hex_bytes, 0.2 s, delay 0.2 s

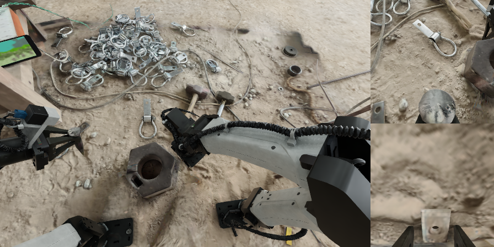R 28 552 157, -13 99 6, 67 13 -73, 42. L -281 402 158, 62 58 53, 66 -1 -75, 19. Camera 570, 5 89 46, 100 -6 0

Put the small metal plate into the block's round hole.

80481C8048548017FAA4A800800800800800800F4F
